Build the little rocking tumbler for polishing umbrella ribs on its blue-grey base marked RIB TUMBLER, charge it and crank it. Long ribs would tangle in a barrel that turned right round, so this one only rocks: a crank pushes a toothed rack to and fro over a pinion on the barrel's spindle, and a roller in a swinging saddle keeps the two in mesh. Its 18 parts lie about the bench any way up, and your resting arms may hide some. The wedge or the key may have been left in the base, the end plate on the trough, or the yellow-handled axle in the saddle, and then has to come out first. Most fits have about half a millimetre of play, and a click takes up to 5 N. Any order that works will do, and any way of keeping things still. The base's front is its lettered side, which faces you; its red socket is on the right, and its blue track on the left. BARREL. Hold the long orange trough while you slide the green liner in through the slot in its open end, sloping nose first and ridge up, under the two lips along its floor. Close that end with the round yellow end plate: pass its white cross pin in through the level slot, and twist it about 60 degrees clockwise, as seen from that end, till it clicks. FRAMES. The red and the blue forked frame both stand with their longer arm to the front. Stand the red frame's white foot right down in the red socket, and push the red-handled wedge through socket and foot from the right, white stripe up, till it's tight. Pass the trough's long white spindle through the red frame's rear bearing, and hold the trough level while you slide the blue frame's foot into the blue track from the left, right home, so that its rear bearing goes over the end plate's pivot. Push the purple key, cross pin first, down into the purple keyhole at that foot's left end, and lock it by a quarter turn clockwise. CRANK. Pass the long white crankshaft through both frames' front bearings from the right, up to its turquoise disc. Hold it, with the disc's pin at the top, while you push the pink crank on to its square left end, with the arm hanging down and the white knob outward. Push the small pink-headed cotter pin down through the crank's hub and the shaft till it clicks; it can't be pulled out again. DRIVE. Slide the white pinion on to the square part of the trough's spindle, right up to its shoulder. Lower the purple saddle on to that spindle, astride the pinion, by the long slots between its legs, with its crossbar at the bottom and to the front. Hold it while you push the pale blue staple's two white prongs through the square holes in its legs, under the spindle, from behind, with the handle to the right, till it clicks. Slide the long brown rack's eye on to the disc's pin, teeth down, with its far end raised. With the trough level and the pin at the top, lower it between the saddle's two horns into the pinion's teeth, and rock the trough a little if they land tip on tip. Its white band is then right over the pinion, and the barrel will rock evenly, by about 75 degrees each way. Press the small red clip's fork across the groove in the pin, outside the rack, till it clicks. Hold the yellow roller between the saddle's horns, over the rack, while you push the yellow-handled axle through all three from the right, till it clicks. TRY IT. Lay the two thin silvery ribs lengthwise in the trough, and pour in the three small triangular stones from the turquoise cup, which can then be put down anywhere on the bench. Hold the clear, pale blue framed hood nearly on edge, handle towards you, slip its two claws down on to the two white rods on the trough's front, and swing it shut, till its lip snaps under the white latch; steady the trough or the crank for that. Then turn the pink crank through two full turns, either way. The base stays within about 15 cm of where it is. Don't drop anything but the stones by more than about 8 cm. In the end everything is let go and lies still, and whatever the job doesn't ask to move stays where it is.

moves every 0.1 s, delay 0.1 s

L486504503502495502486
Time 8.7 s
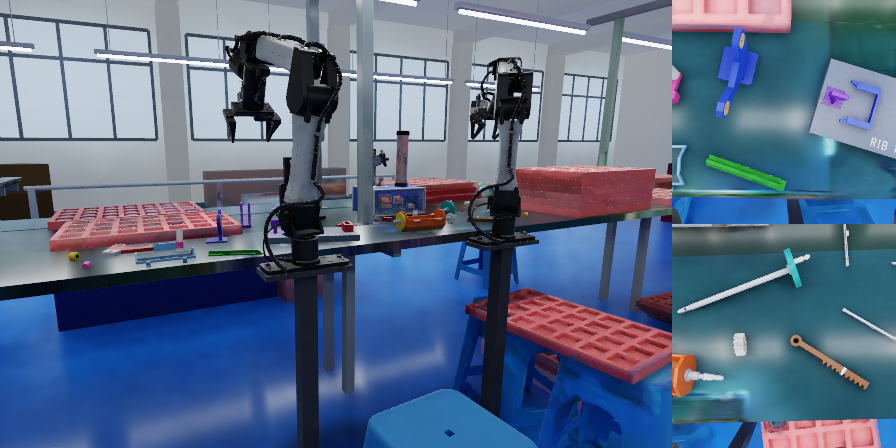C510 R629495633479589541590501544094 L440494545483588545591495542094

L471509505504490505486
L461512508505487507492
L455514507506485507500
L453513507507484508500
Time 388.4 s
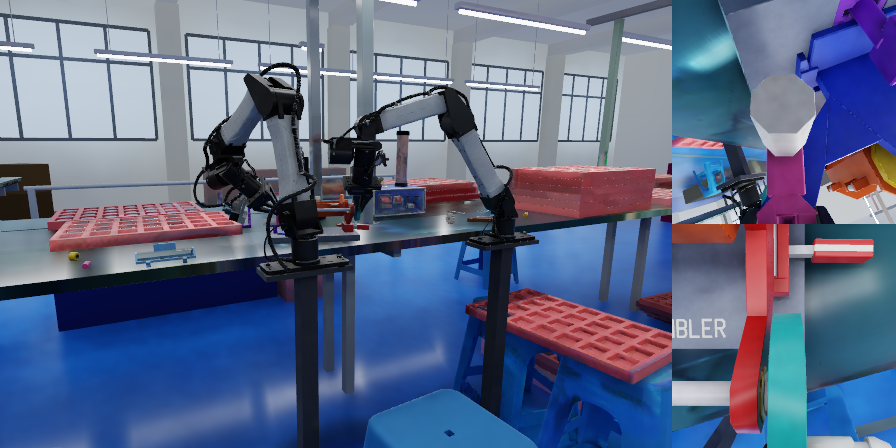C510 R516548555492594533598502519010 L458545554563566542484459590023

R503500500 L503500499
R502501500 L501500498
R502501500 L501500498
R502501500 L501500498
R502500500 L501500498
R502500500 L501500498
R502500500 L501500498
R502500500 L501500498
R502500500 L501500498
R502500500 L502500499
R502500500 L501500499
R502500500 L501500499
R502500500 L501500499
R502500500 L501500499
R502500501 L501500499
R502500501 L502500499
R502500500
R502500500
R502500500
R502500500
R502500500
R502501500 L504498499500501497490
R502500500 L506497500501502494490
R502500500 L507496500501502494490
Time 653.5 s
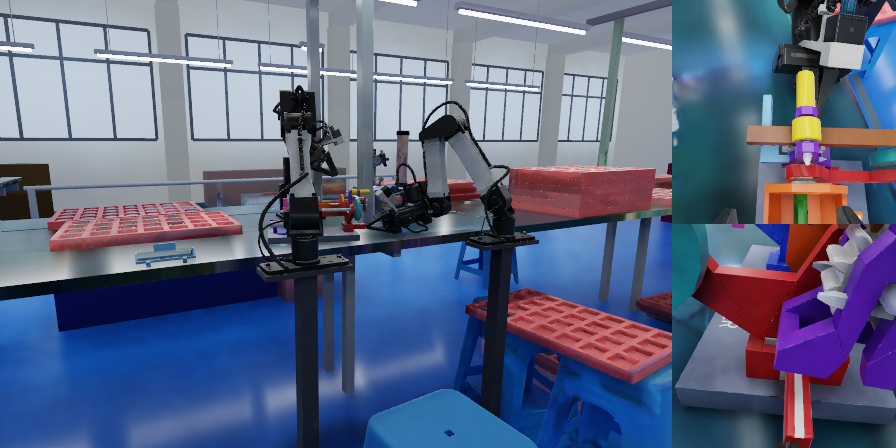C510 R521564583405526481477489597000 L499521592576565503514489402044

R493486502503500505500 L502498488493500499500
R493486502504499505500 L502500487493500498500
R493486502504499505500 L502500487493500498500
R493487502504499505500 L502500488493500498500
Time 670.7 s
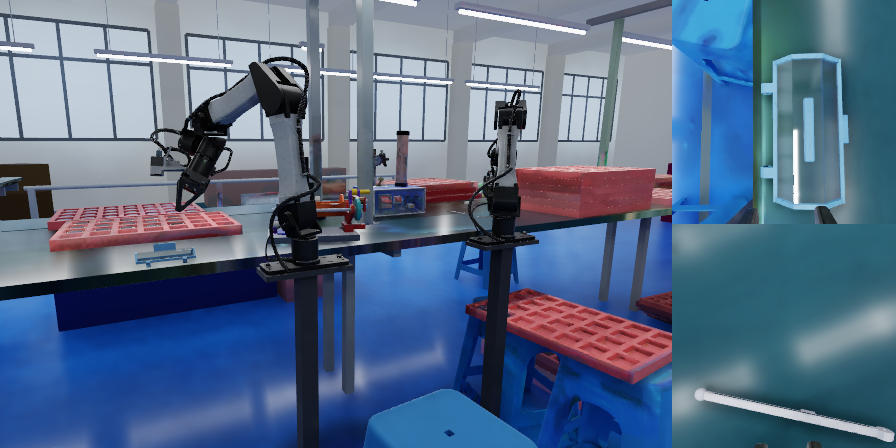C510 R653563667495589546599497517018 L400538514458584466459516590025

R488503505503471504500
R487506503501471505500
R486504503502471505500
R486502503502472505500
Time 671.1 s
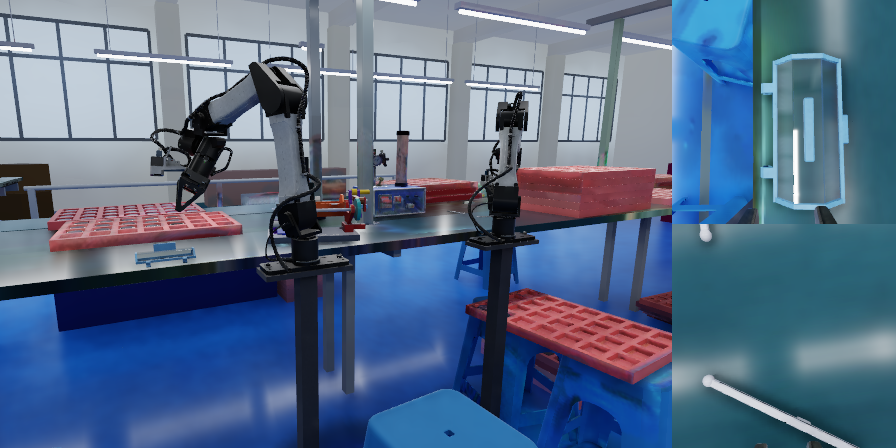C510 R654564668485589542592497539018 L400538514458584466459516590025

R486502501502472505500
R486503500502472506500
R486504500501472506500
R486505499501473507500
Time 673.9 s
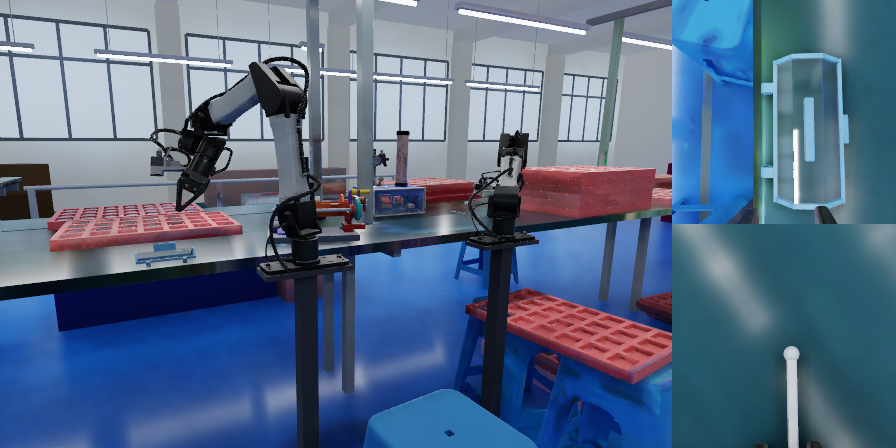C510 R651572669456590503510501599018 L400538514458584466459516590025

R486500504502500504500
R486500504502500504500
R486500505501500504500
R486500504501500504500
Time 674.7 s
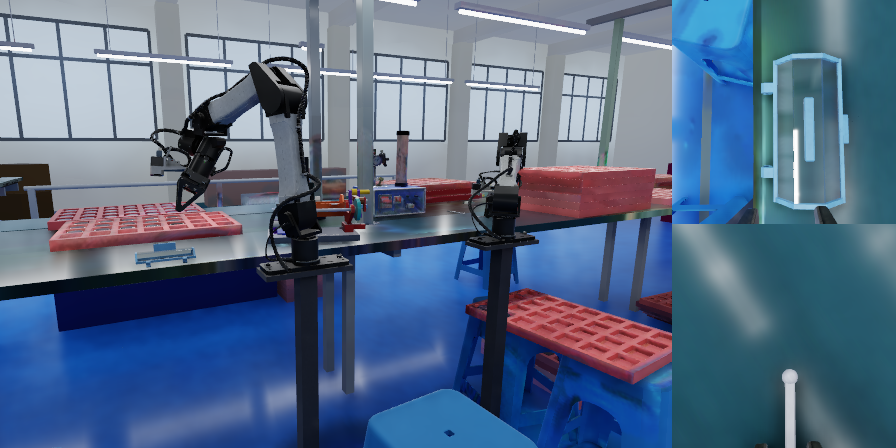C510 R649572669455589504509500600018 L400538514458584466459516590025

R497500501
hold
hold
R500501500500500500495
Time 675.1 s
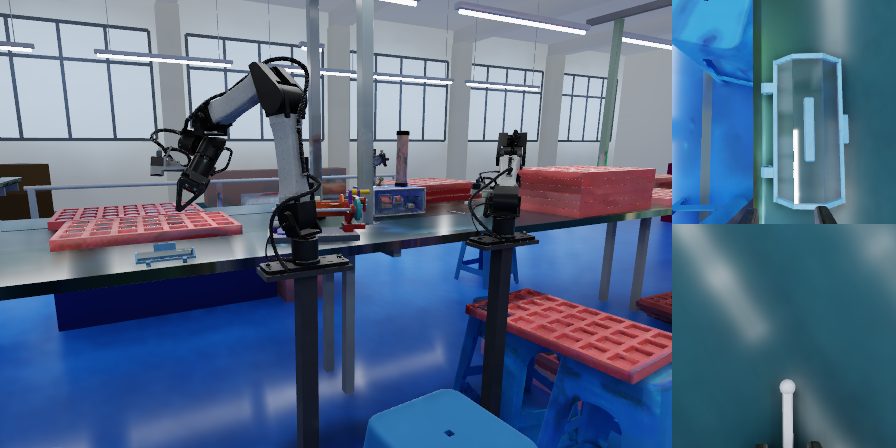C510 R648572670453588505510500600018 L400538514458584466459516590025

R501501500500500500495
R501500500500500500494
R501500500500500500495
R501500500500500500495
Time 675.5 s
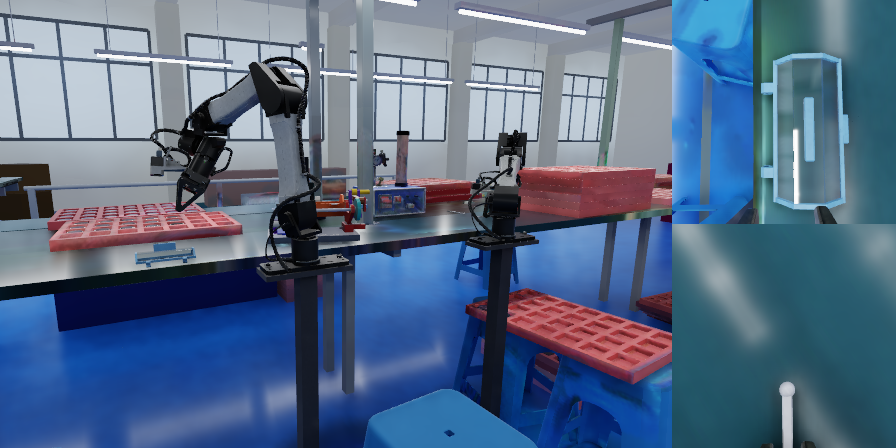C510 R648572670453588505510500600010 L400538514458584466459516590025

R501500500500500500495
R501500500500500500495
hold
hold
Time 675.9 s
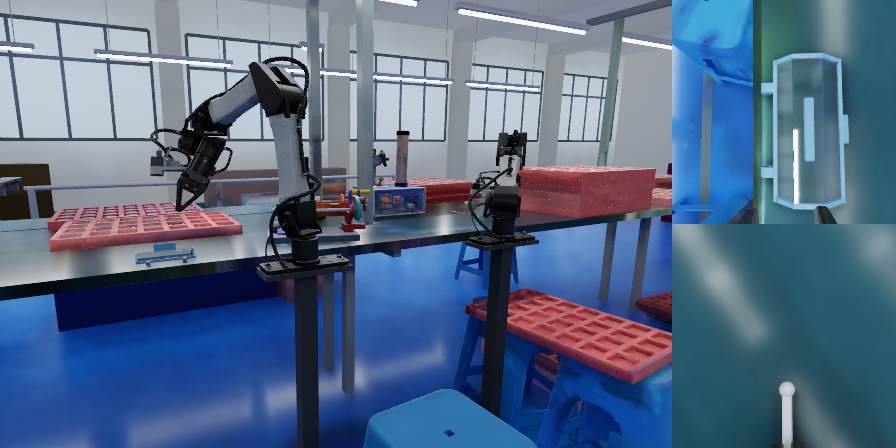C510 R648572670453588505510500600004 L400538514458584466459516590025

hold
R501500500499500500507
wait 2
R500501498
R500503497
R499504496
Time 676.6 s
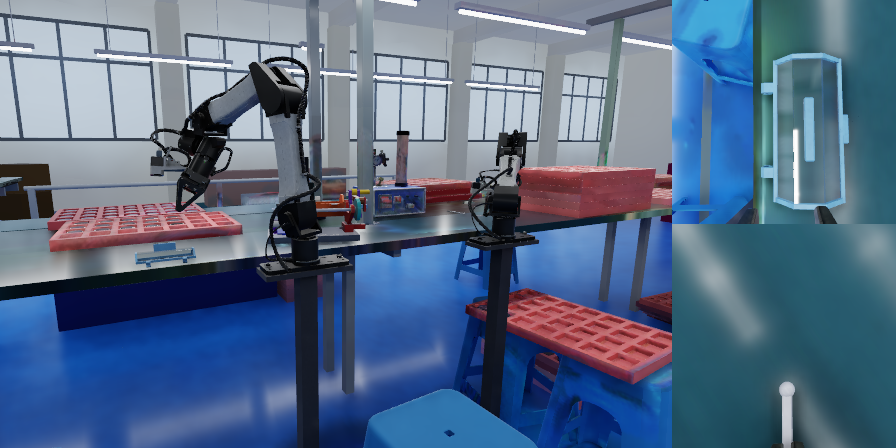C510 R648571671453588506510498599004 L400538514458584466459516590025

R499504496
R499503496
R499502496
R500501498
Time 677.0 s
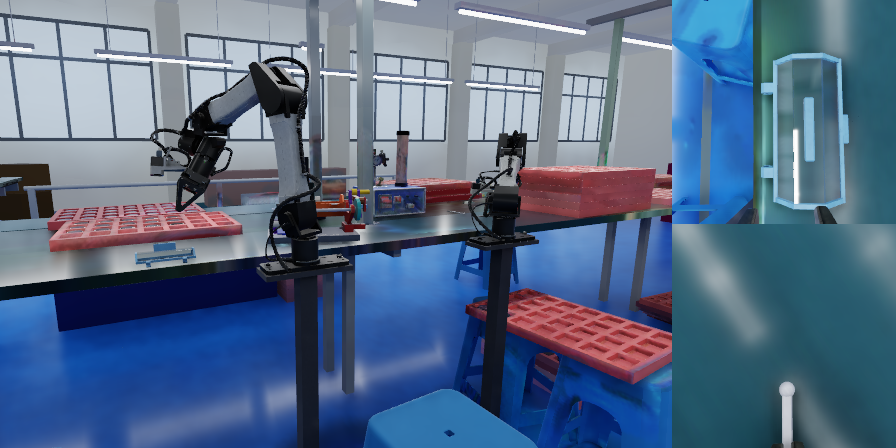C510 R648572670453588505510500600004 L400538514458584466459516590025

hold
hold
hold
hold
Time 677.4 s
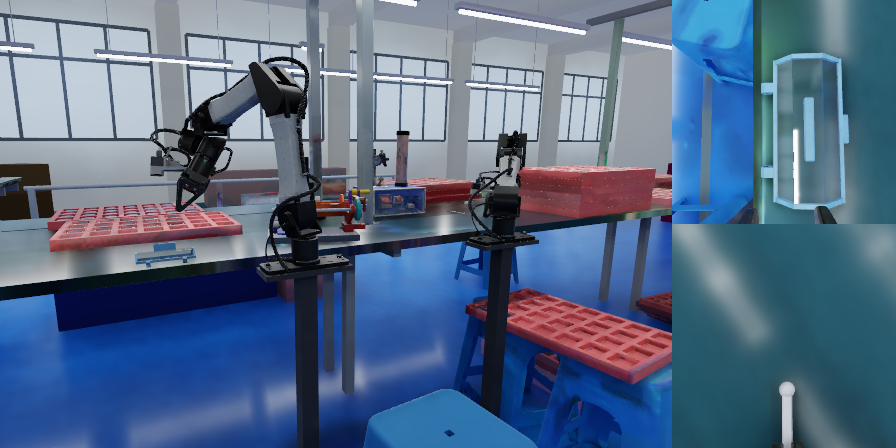C510 R647572670452588504510501600004 L400538514458584466459516590025

R500492498
R499484496498501500500
R500474507503501498500
R502466519508501495500
R488471523507501494500
R472480521504500495500
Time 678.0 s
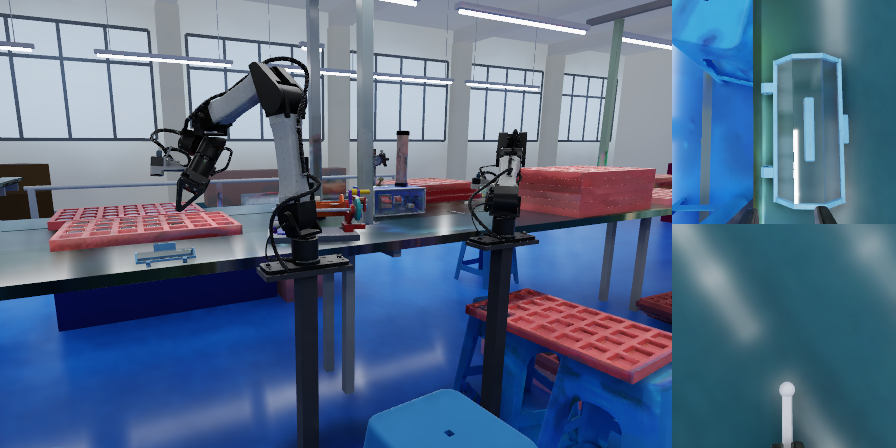C510 R649564674456589510510494599004 L400538514458584466459516590025

R458488517500499496500
R455483515501499497500
R460476512502500497500
R465470510503501496500
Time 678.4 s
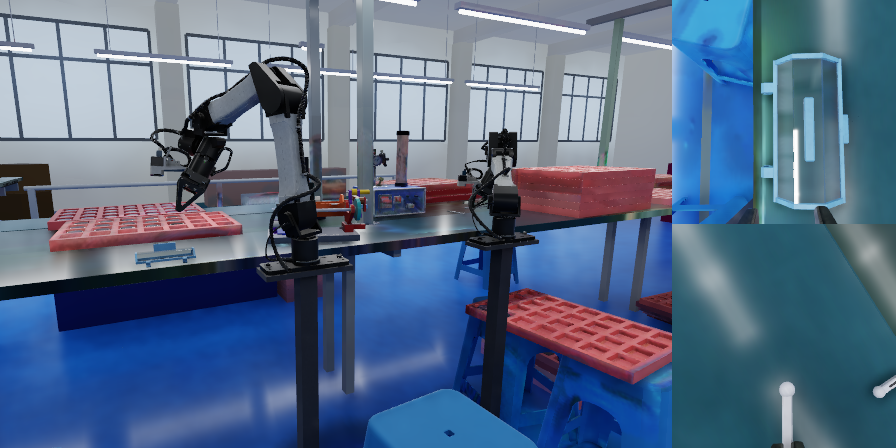C510 R633563677456590504505498600004 L400538514458584466459516590025

R479469508505502496500
R473456504506502496500
R463443500507501496500
R453434494508500496500
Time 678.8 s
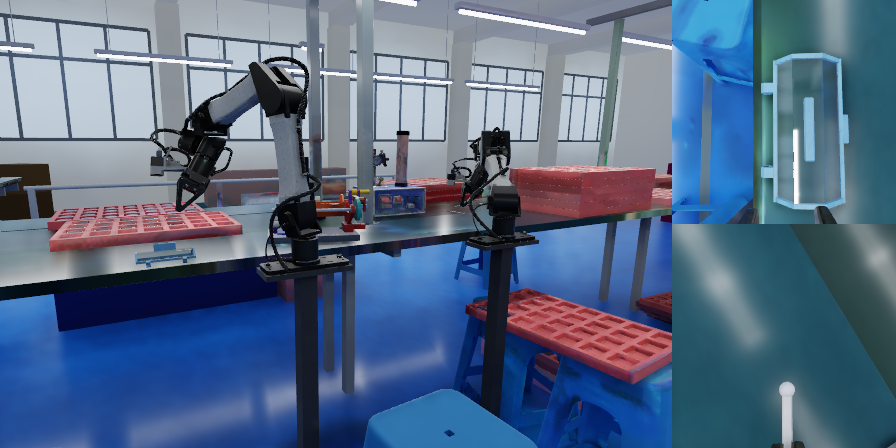C510 R624559677459591503505499600004 L400538514458584466459516590025

R445433489507499497500
R447436482506500498500
R453440479506501498500
R458443472505502498500
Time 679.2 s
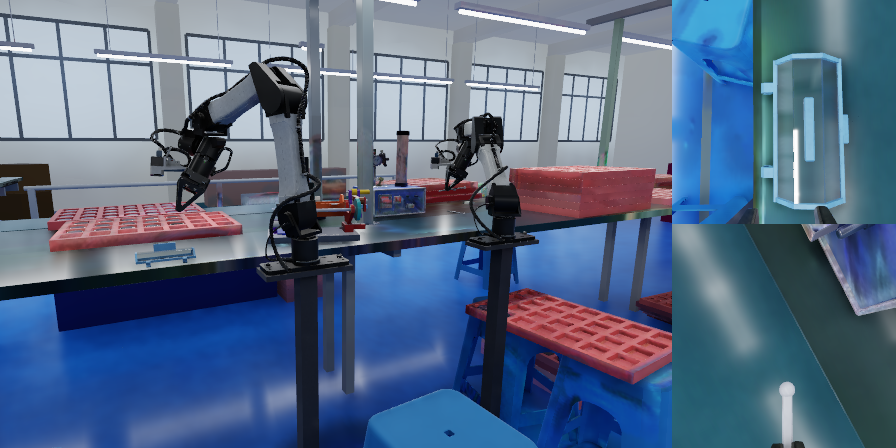C510 R605542673460592505500495600004 L400538514458584466459516590025

R460443470505502498500
R461443465506502499500
R461443462506501499500
R463446457506502500500
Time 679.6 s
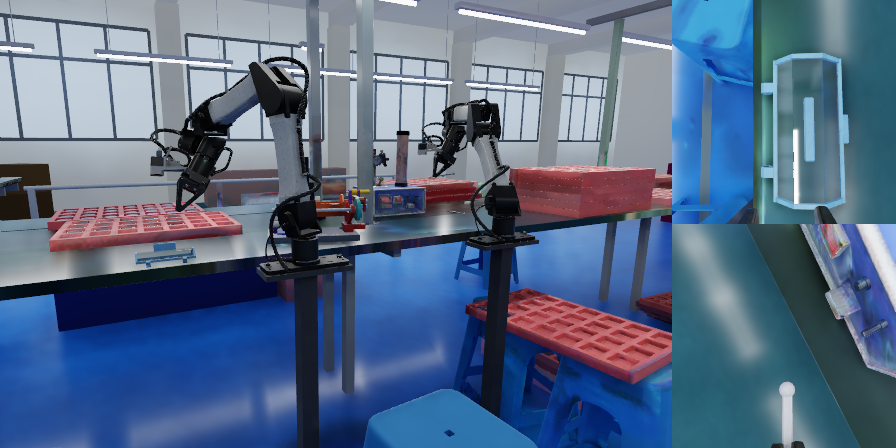C510 R591528662461592506498493600004 L400538514458584466459516590025

R463448457506502500500
R469457459505502500500
R473463464505502501500
R477469467504503501500
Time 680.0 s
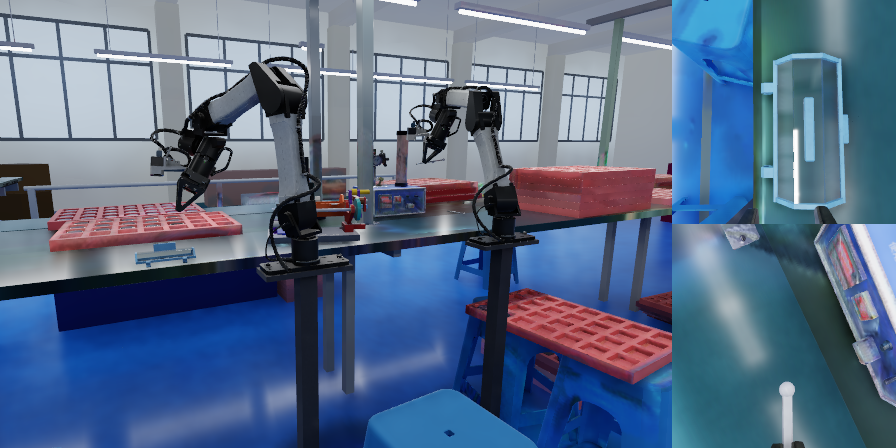C510 R579515649461592507495490599004 L400538514458584466459516590025

R487478478504504501500
R485477478505503501500
R482477475505503501500
R477473470506502502500
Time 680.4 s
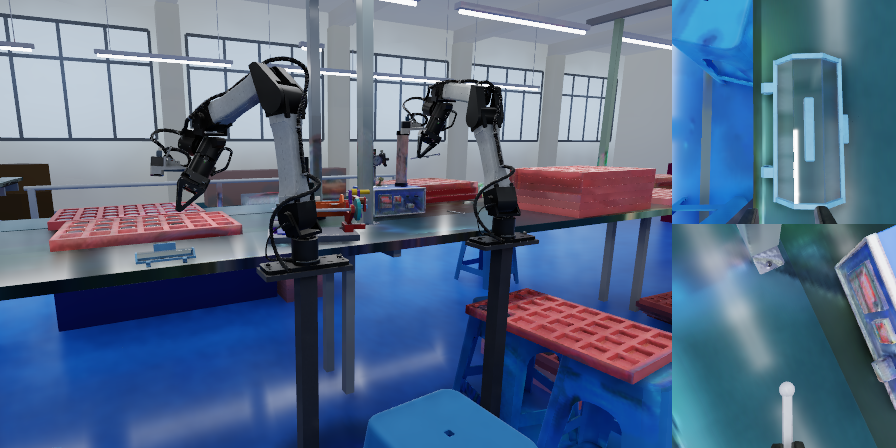C510 R573511642462592506496492600004 L400538514458584466459516590025

R482476476506501502500
R482476477506502503500
R480478477505503503500
R476478472504502503500
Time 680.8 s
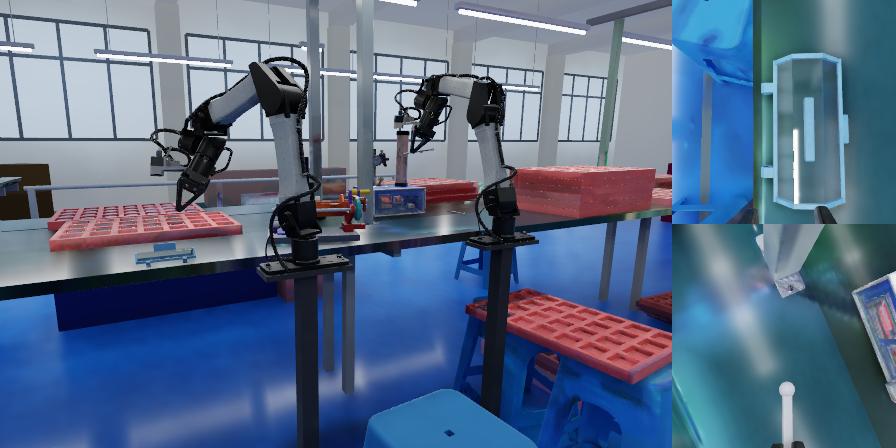C510 R566507634461592506495491599004 L400538514458584466459516590025

R480480478505502503500
R480480479505502503500
R478481479504503504500
R472480476504502504500
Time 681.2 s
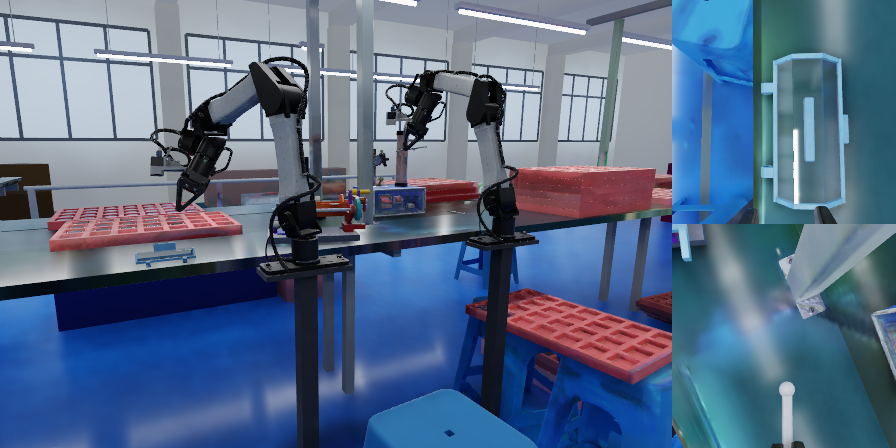C510 R558505626461592503493493599004 L400538514458584466459516590025

R478480481505502505500
R476479484506502505500
R473479486506503506500
R466478484506502506500
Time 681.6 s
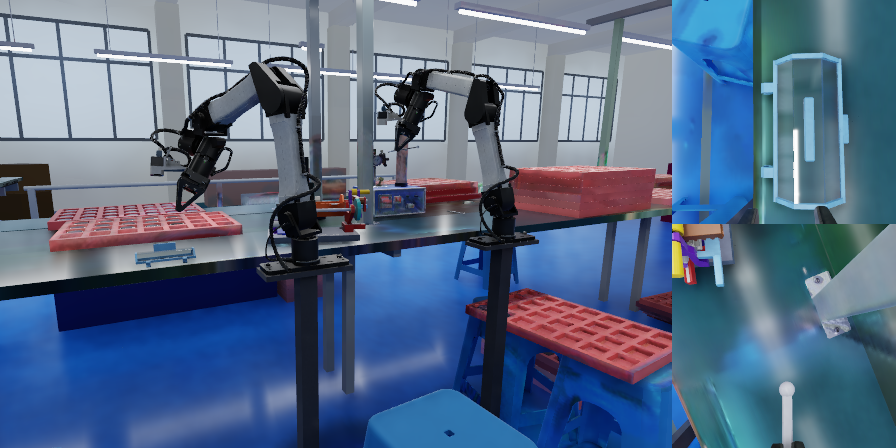C510 R550505618462592500491496599004 L400538514458584466459516590025

R471480488506502506500
R469486491504502506500
R467494492502503504500
R460497490502502504500
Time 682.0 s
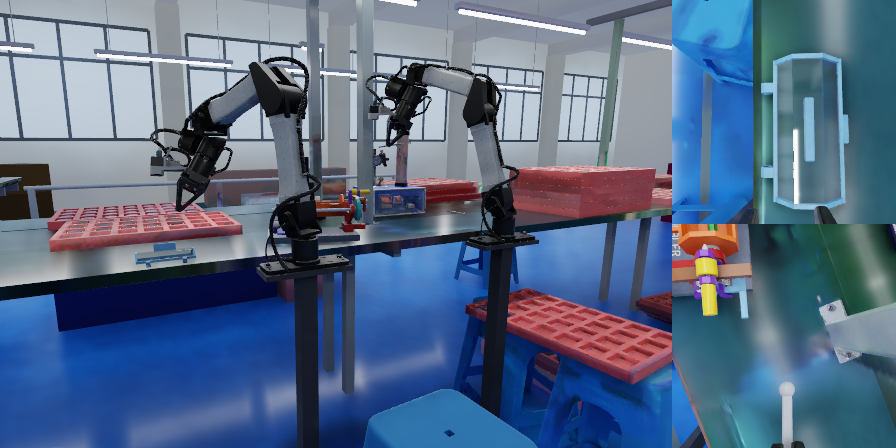C510 R541502611460592499489496599004 L400538514458584466459516590025

R467495492503502504500
R467494491503502505500
R465493492504503507500
R458495490504502507500
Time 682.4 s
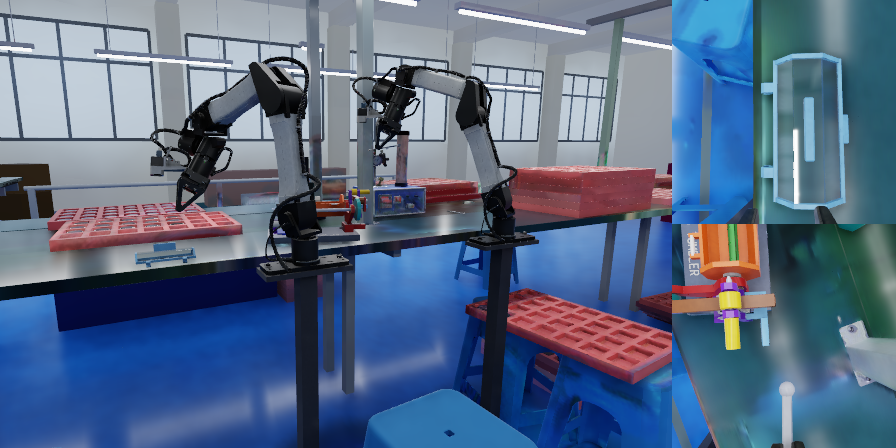C510 R532504605461592496487499599004 L400538514458584466459516590025

R464495493504502507500
R459496496505502509500
R458496497505503510500
R450497496505502511500
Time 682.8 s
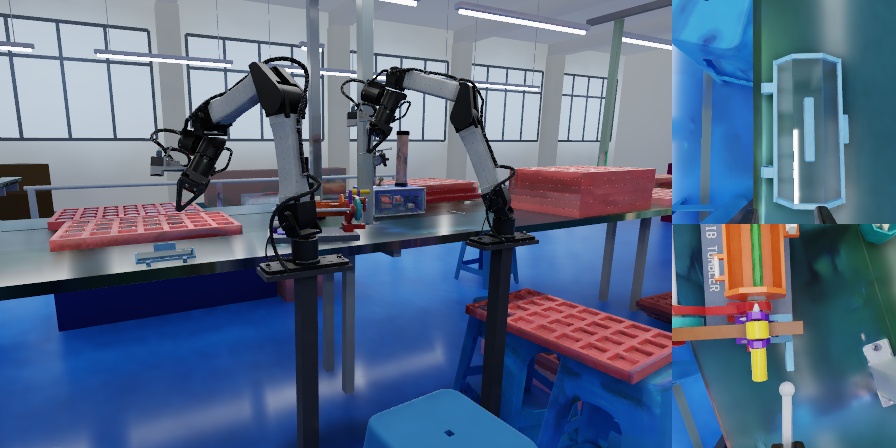C510 R524508598464593493486502599004 L400538514458584466459516590025

R456494499506502511500
R454497498506501512500
R454498499506502512500
R447501497506501513500
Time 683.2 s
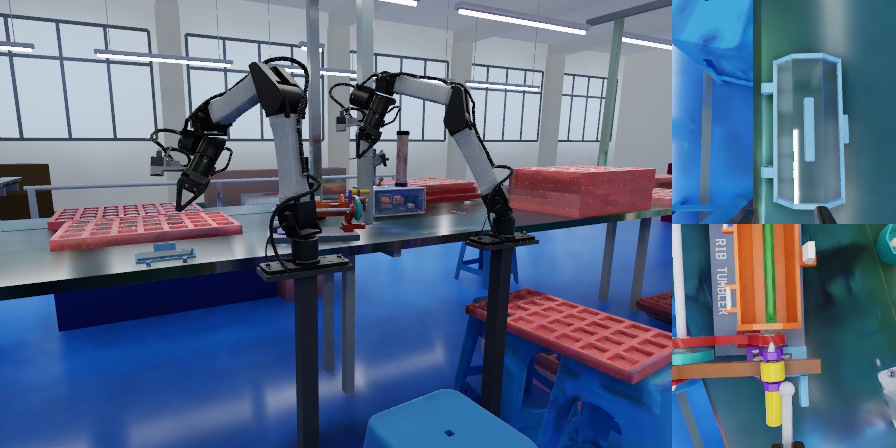C510 R515512593463593491484503599004 L400538514458584466459516590025

R454499500505501512500
R453502502505502512500
R453502504505502513500
R447505503506502514500
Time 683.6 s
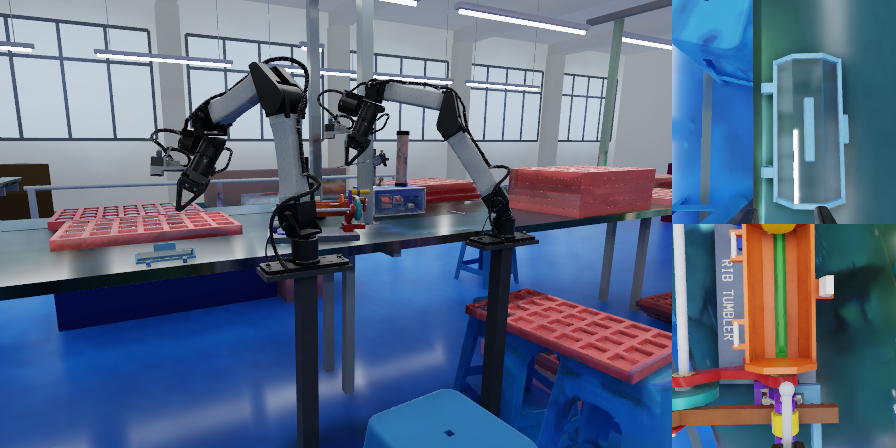C510 R506518589463592490483504598004 L400538514458584466459516590025

R455501504506502513500
R454504502506501513500
R453505503505501514500
R448509503505502515500
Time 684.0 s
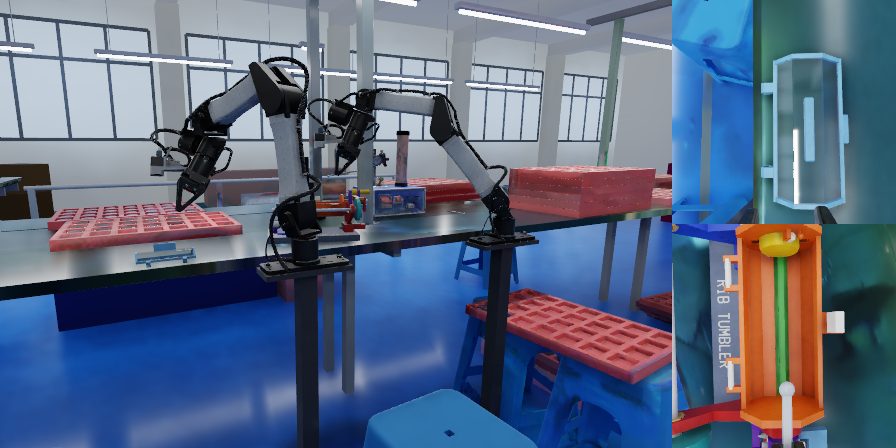C510 R498525587463592489482505598004 L400538514458584466459516590025

R455503504505502514500
R455506502505501514500
R454507501505501514500
R453509500505501515500
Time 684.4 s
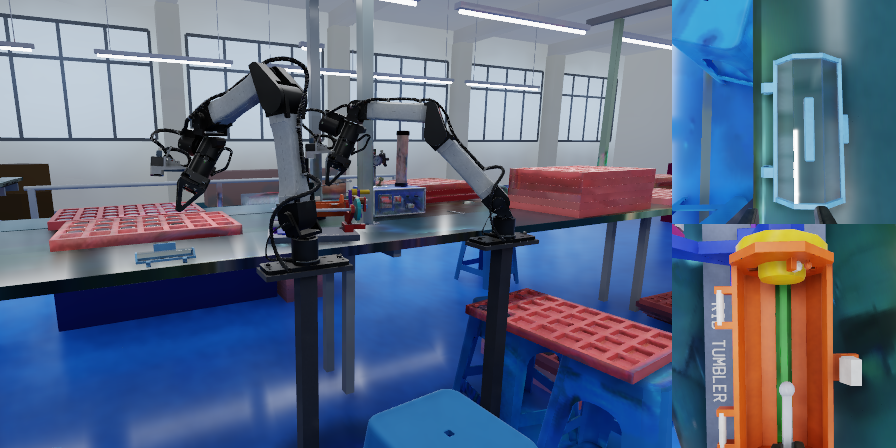C510 R490533585462592488481505598004 L400538514458584466459516590025

R456514500505501513500
R461515500504501513500
R469508503504502512500
R476509505504502510500
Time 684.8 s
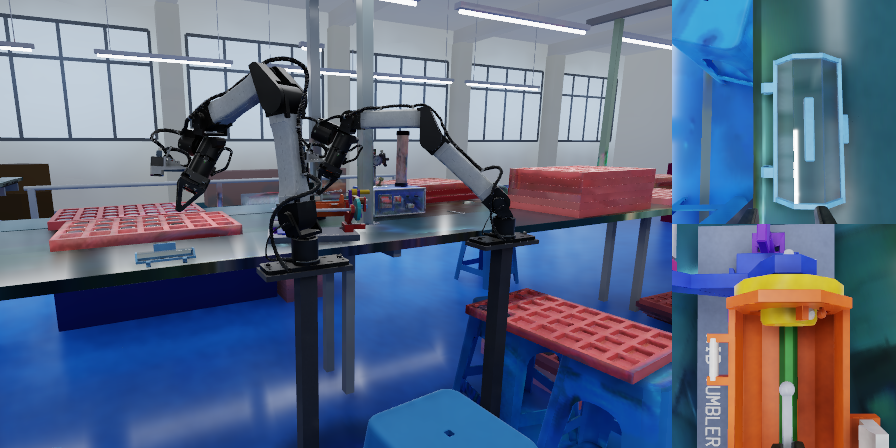C510 R484541583460591488480504598004 L400538514458584466459516590025

R479508507504501510500
R481511506504501509500
R482510506504501509500
R481503506505501510500
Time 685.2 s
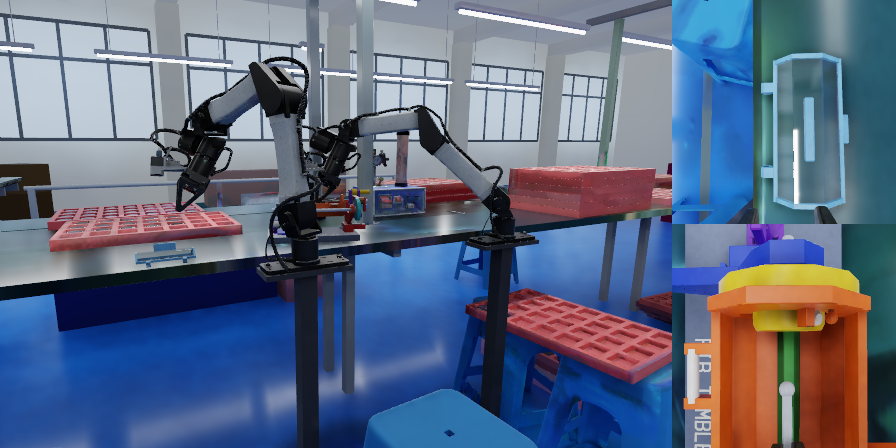C510 R484547583461591488481505598004 L400538514458584466459516590025

R482499506504501510500
R483497506504501510500
R484497506504501510500
R485497506504501510500
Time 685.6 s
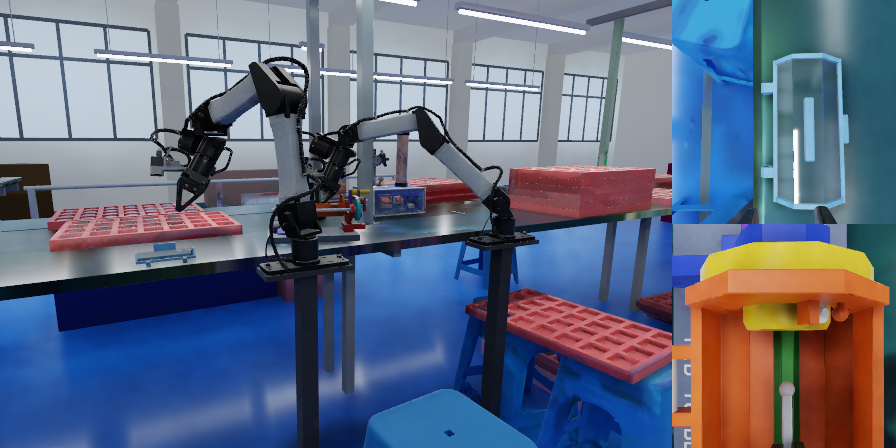C510 R484551583461591488481505598004 L400538514458584466459516590025

R485496505504501509500
R489497504504501508500
R491496504503501506500
R492496503503501506500
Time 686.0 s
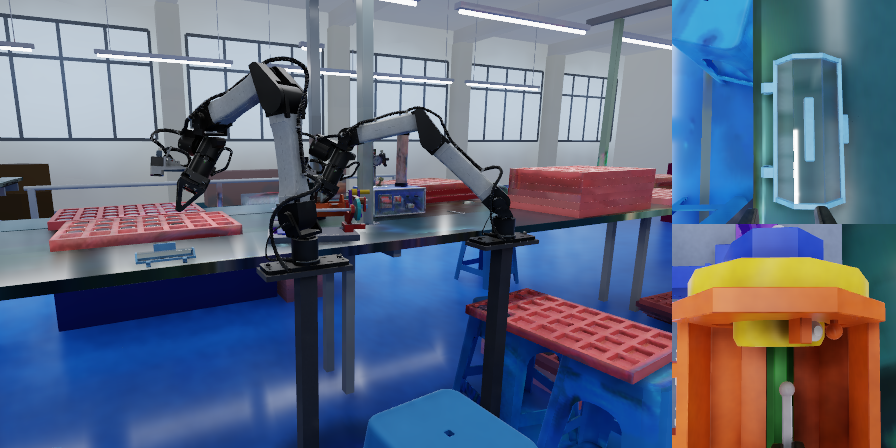C510 R482552583458590488480503598004 L400538514458584466459516590025

R493496503503501505500
R493496503503501505500
R493496503503501505500
R494495503503501504500
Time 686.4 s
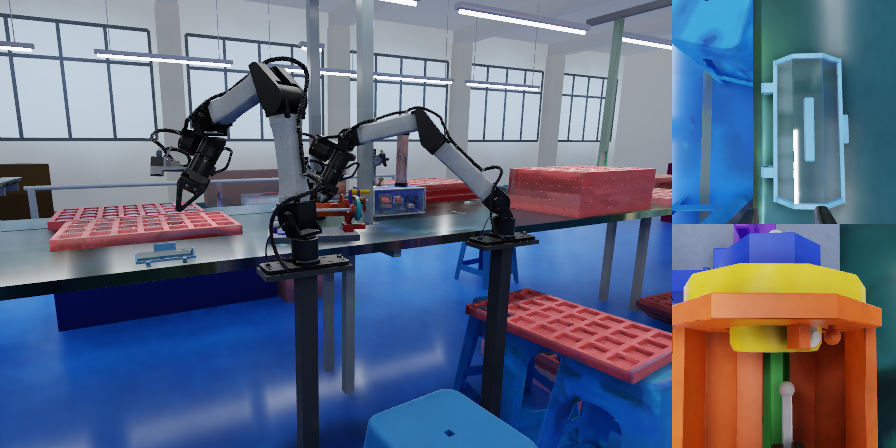C510 R481552583457589489480503598004 L400538514458584466459516590025

R494495502502501504500
R494495502502501504500
R495495502502501503500
R496495502
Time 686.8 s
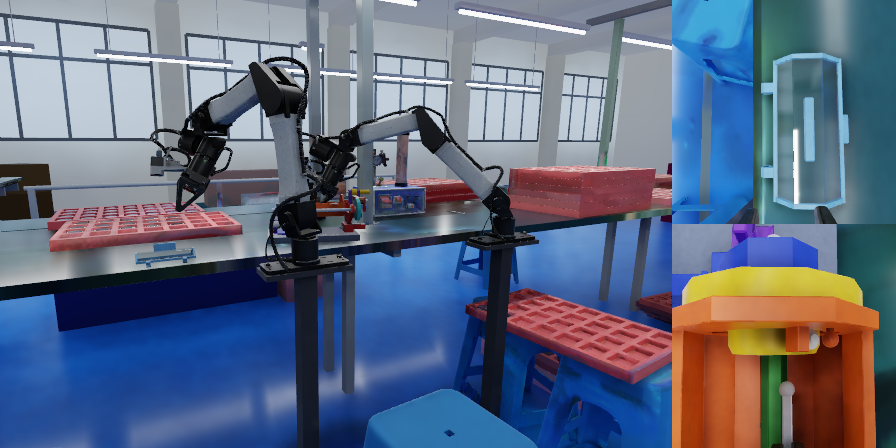C510 R481552583455589490481501598004 L400538514458584466459516590025

R497495501
R497496501
R498496501
R498496501
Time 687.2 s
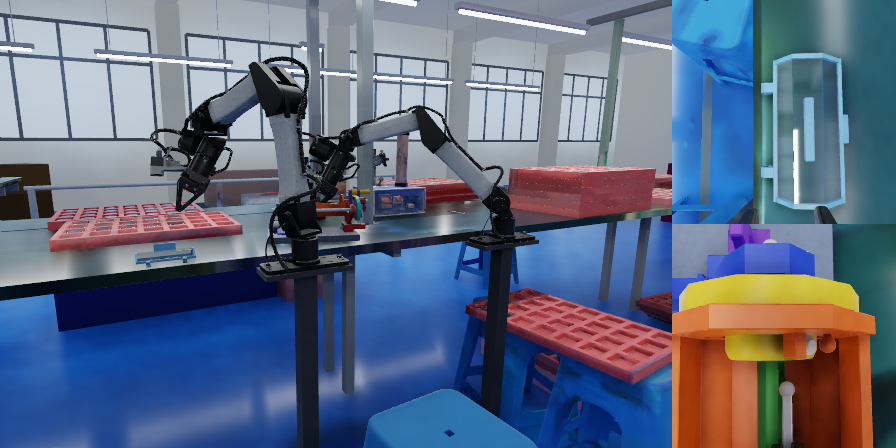C510 R480552584455589491482500598004 L400538514458584466459516590025

R498496500
R498496500
R498496500
R498496500
R498496500
R498496500
R499496500
R499496500
R498496500
R499497500
R499497500
R499498500
R499500501501500500500
R499500500
R500501499
R500500500500500500514
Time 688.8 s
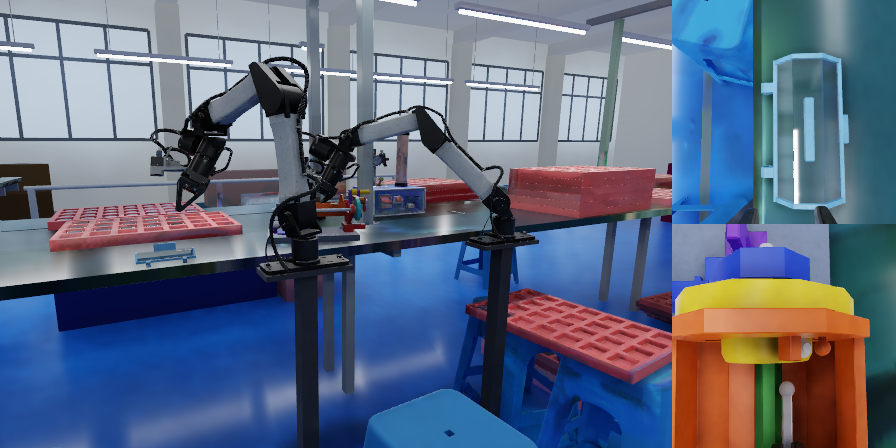C510 R480552584454589492482500598004 L400538514458584466459516590025

R500500500500500500512
R500501499500500500507
hold
hold
